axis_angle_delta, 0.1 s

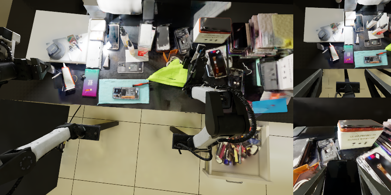R 483 -289 68, 92 -14 -37, -14 -99 3, 70. L 272 357 324, 49 1 -87, 1 -100 0, 94. Camera 134 -83 759, 13 6 -99, 9 -99 -4

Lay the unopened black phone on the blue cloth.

right position: 1.6 -0.1 4.9; rotation: -0.04 -1.00 0.01 9.8; gripper: 2.8
left position: 0.0 0.0 0.0
